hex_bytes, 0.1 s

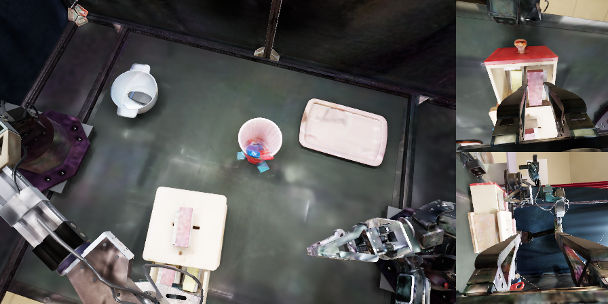R 146 497 3, -97 1 -24, -1 -100 0, 58. L -120 607 -68, -5 100 -1, -99 -4 13, 24. Camera 723, 0 94 33, 100 0 0

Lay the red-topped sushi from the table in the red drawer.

8008008008008008000EA7E87F7832800800800CA5
